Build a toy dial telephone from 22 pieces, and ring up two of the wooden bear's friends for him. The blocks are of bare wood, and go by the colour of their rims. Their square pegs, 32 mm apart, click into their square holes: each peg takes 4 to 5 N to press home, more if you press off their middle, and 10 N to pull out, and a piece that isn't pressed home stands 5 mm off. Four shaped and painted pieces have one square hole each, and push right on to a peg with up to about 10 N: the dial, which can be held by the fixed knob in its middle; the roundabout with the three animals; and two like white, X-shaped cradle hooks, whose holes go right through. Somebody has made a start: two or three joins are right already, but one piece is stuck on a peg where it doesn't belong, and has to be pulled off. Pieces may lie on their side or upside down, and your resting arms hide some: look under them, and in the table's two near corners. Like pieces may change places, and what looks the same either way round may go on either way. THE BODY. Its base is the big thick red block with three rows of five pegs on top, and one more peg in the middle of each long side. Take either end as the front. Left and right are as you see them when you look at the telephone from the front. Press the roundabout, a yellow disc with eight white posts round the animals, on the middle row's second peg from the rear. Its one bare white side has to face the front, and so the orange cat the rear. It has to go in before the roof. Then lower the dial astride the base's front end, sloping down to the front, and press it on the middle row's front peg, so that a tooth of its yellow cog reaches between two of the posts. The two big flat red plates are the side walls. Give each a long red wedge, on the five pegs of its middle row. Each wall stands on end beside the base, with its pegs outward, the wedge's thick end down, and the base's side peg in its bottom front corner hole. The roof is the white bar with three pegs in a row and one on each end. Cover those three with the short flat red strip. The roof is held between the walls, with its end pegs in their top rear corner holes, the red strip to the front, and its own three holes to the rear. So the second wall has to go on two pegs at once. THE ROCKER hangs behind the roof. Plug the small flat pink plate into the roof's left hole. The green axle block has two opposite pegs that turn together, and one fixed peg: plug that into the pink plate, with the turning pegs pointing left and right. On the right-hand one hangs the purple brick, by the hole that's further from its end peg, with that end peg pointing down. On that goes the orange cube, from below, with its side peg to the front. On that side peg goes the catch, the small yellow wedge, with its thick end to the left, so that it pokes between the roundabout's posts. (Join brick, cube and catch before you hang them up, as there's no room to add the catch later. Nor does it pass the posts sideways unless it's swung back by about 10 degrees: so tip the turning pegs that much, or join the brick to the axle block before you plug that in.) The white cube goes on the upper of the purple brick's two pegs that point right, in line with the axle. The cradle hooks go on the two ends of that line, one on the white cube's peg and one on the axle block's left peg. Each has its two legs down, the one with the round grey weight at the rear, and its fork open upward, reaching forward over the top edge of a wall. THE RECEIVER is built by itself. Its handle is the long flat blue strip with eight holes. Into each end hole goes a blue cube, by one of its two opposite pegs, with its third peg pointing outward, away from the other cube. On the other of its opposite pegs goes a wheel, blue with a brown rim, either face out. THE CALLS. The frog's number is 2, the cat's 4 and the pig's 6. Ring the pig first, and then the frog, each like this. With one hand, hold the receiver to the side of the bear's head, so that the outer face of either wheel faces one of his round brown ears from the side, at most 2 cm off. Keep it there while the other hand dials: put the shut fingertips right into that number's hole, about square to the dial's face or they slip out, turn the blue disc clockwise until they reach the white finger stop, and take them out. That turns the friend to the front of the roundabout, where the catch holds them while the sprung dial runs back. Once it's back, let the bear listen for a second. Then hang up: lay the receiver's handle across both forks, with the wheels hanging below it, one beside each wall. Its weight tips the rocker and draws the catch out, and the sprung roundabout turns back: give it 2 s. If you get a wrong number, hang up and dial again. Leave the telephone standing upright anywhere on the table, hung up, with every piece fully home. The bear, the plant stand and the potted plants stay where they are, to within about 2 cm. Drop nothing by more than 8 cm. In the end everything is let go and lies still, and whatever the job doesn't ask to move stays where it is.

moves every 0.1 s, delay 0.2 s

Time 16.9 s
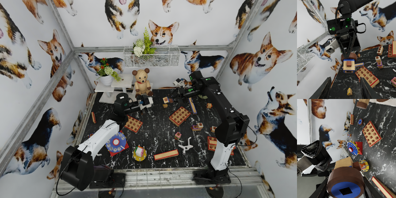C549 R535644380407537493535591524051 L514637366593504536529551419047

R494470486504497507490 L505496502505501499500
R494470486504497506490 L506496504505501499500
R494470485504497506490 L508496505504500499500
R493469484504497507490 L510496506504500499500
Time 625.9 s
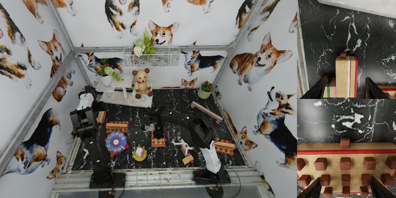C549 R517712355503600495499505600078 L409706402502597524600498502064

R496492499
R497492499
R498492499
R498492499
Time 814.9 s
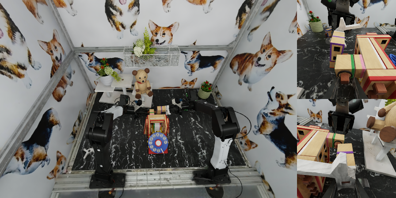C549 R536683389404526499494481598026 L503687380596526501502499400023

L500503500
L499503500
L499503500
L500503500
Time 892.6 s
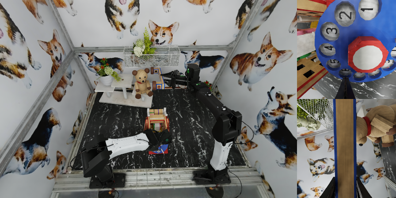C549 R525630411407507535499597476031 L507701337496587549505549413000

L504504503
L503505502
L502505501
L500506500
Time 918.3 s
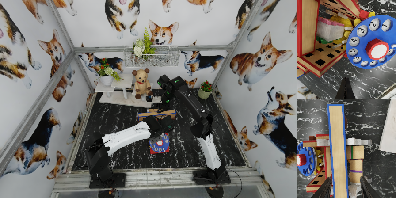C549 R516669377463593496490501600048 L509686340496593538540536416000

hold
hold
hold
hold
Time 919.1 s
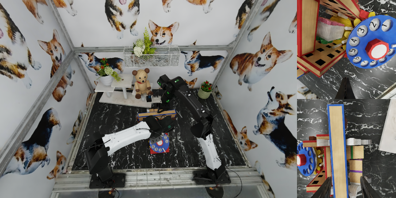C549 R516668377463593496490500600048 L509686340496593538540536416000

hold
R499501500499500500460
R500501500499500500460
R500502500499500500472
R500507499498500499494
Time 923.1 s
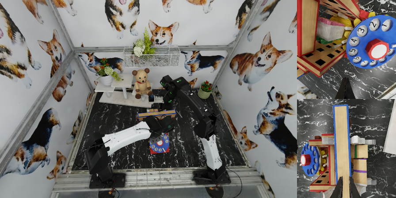C549 R518669376455589489489506599013 L509687340496593538540536416000

R497493498499497524517
R491498499500497520517
R488504499500497515508
R485506500500498510500
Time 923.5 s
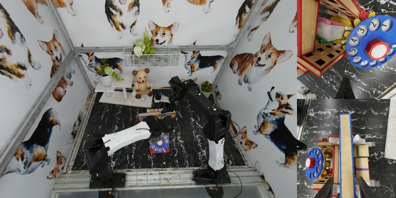C549 R522667374438577486488507599044 L509687340496593538540536416000

R486508500500498507500
R490506500500499505500
R493504499499500503500
R495503498
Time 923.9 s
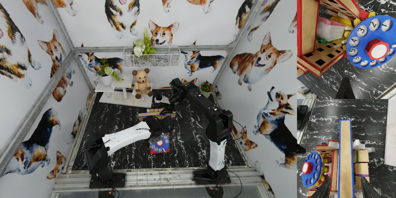C549 R520668375432572486485505599050 L509687340496593538540536416000

R496502497
R496502496498500502500
R497503496497500502500
R497503495497500502500
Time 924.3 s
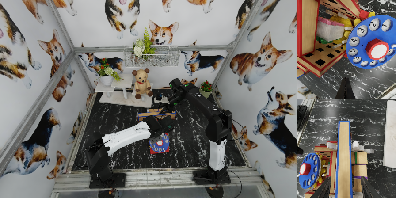C549 R519668375431571487485504599050 L509687340496593538540536416000

R497503495497500501500
R497503496497500501500
R497503496497500501500
R497503496497500501500
R497503496497500501500
R497503496497500501500
R497503496497500501500
R498503496
R499503497
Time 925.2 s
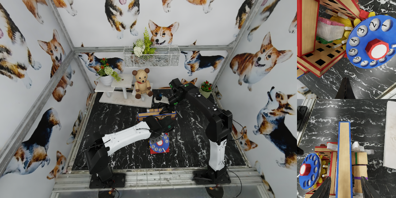C549 R519668375431571487485503599050 L509687340496593538540536416000

R500502499
hold
hold
R495507500
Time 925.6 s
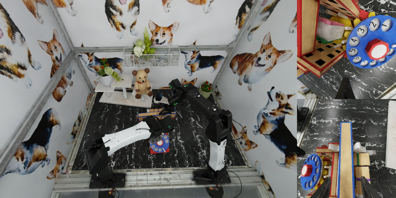C549 R518669374430570485485505599050 L509687340496593538540536416000

R491512500500501500500
R487516499
R486514500
R489508503
R492506505503501500500
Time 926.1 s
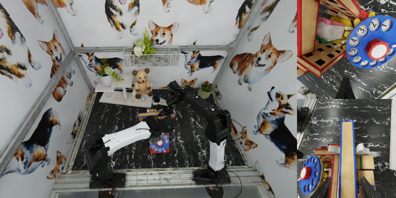C549 R516672373430570484484507598050 L509687340496593538540536416000

R494508505
R494510503
R494510503
R494510503
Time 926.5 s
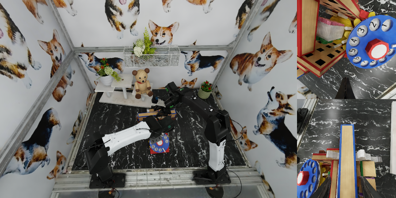C549 R513673373429569485484506599050 L509687340496593538540536416000

R496509503
R498510503500502498500
R500509504
R501508504
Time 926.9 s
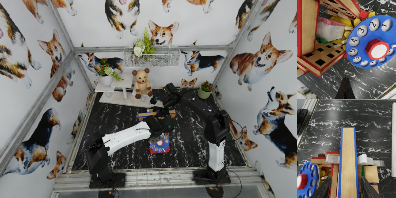C549 R510674372429569484484505598050 L509687340496593538540536416000

R501507504
R502507504
R502507504
R502507504
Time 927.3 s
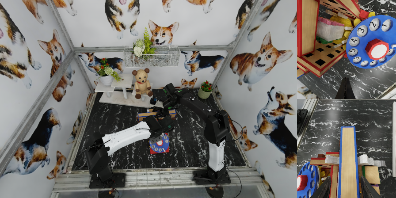C549 R510675372429568484484506599050 L509687340496593538540536416000

R502506504501501498460
R502506504501501498460
R502506503501501498470
R502507503501501498471
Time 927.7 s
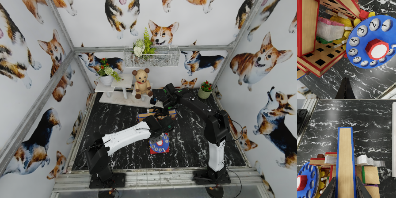C549 R510675372429568485484506599031 L509687340496593538540536416000

R502507503501501498471
R502507503501501498471
R502507503
R502507503
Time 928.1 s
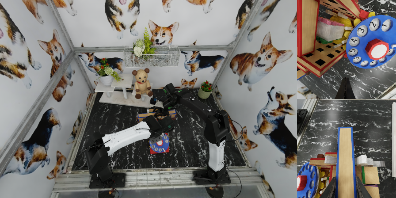C549 R510675372428568485484505599031 L509687340496593538540536416000

R502507503
R502506503
R502506503
R502506503
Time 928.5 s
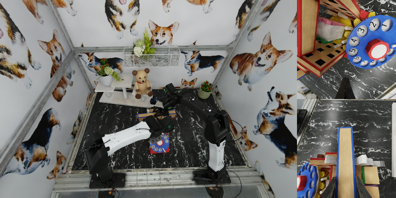C549 R510675372428568485484505599031 L509687340496593538540536416000

R502506503
R502506503
R502506503
R502506503
R501505502
R501505502
R501505502
R501505502
R501505502
R501505502
R501498502
R501491503
R501478503
R500466502
R501451500
R502439496498499504490
R508433492498499505490
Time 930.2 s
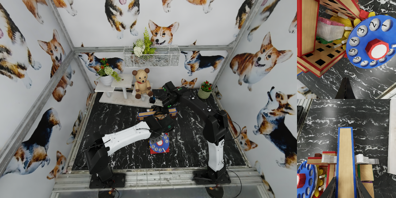C549 R510673374432572487486504599031 L509687340496593538540536416000

R514433488497500506490
R517445492492506506490
R517457497488512507490
R513469502483517508490
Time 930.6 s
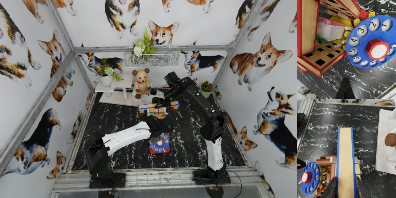C549 R511657377431572492488499599031 L509687340496593538540536416000

R509475505482520510490
R504473508483521512490
R502470511485522514490
R502464511487522516490
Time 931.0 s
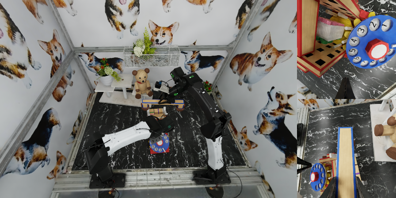C549 R518650381430572497508511599031 L509687340496593538540536416000

R503460511489522517490
R504455510490521518490
R504451510492521519490
R504451509492520520490
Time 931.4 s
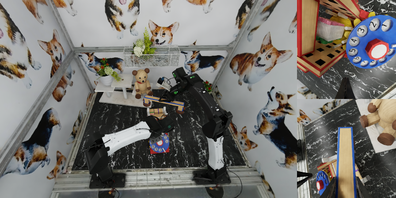C549 R521652387428569504532528590031 L509687340496593538540536416000

R504453508491520521490
R504453509492519521490
R504452509492518522490
R504451509493518523490
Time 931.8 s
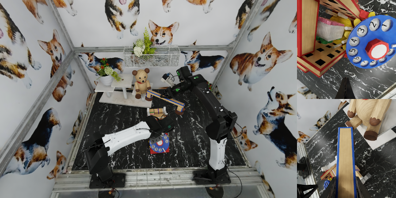C549 R525650393425564514550542575031 L509687340496593538540536416000

R504451508493517523490
R505450506493516524490
R505448506494516524490
R506448505494515525490
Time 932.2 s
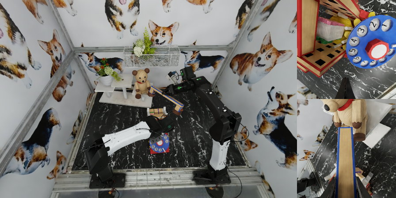C549 R529649398423559524561558555031 L509687340496593538540536416000

R506447505494514525490
R506446504495513526490
R506446503495513526490
R506447501495512526490
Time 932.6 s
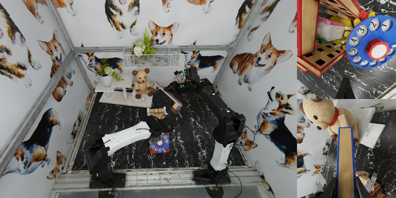C549 R533648403422552534562572531031 L509687340496593538540536416000

R506445502496511526490
R507445502496511527490
R508445501496510527490
R508445500496510528490
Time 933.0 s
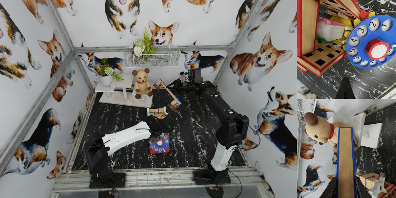C549 R537647406422545543553584508031 L509687340496593538540536416000

R507443499497509528490
R507442499498508528490
R507441500498507528490
R507441503499507528490
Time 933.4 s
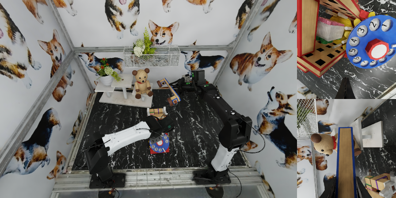C549 R542646409423538551536592487031 L509687340496593538540536416000

R506441505499506528490
R496445514502503523490
R487447524505500518490
R478454524508497512490
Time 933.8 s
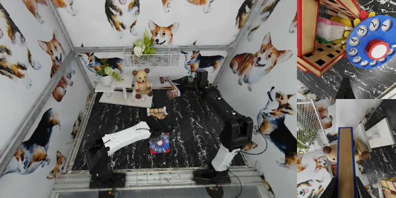C549 R545644413424530558516595473031 L509687340496593538540536416000

R473461521509496508490
R473465505509495506490
R474462497510495505490
R483459493511495505490
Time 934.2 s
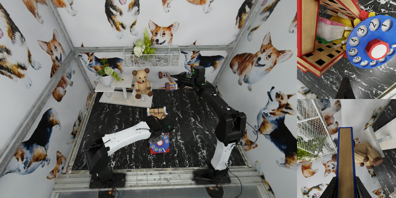C549 R543641422425524561504595468031 L509687340496593538540536416000

R490458495512496505490
R494459496512496505490
R494459496512495505490
R494459496512495505490
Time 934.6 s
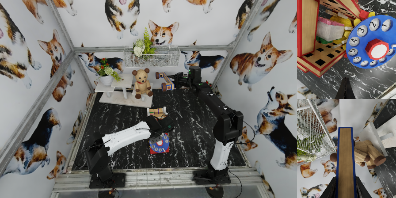C549 R538642422424525560504594467031 L509687340496593538540536416000

R494459495512495505490
R494459495512495505490
R494459495512495505490
R494459495512495505490
R494459495512495505490
R494462495511495504490
R494467494510495504490
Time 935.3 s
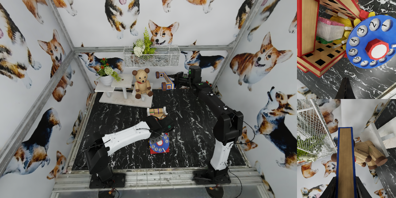C549 R538641422424523561503595468031 L509687340496593538540536416000

R495469494509495503490
R495471494508495503490
R494471493508495503490
R495472493508495503490
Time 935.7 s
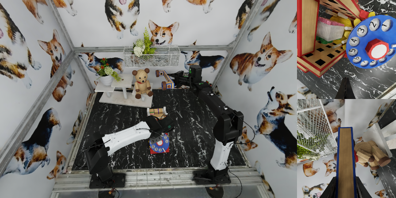C549 R538639423424522562503595470031 L509687340496593538540536416000

R494473493508495503490
R495473493508495503490
R495473493508495503490
R495473493508495503490
R495473493508495503490
R494473493508495503490
R495474494508495503490
R497477495507496502490
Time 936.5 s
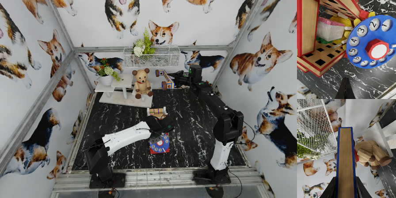C549 R538638422424521561502596471031 L509687340496593538540536416000

R498482495505497502490
R499485496504498501490
R499486496504498501490
R499486497504499501490
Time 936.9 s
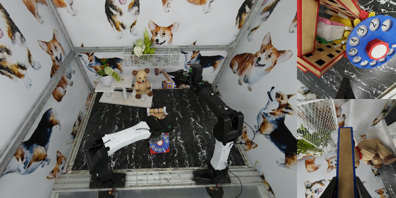C549 R537636422422518560502596474031 L509687340496593538540536416000

R499486497504499501490
R499486497504499501490
R499486497504499501490
R499486497504499501490
R499487497503499501490
R499489497503499501490
R500492497
R500495497
